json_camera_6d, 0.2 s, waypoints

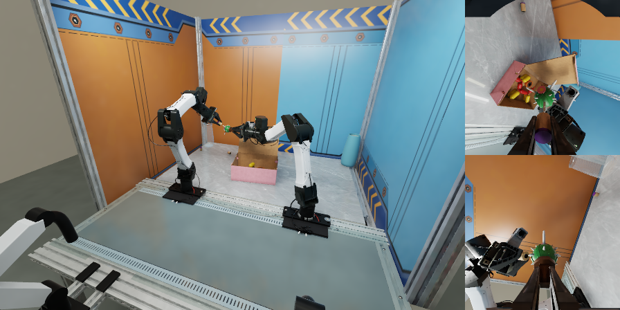R 7 -149 1258, -85 -20 48, 12 82 56, 14. L -78 -188 1243, 66 46 60, 52 -85 7, 18. Camera 634, 0 -92 -39
{"right": {"position": [0.007, -0.149, 1.258], "rotation": [0.507, -0.534, 0.676, 0.118, 0.820, 0.560], "gripper": 0.014}, "left": {"position": [-0.078, -0.188, 1.243], "rotation": [-0.540, -0.269, 0.797, 0.524, -0.849, 0.069], "gripper": 0.018}}

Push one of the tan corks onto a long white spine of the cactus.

{"right": {"position": [0.007, -0.147, 1.259], "rotation": [0.509, -0.531, 0.677, 0.120, 0.823, 0.556], "gripper": 0.000}, "left": {"position": [-0.074, -0.186, 1.247], "rotation": [-0.525, -0.251, 0.813, 0.522, -0.850, 0.074], "gripper": 0.000}}
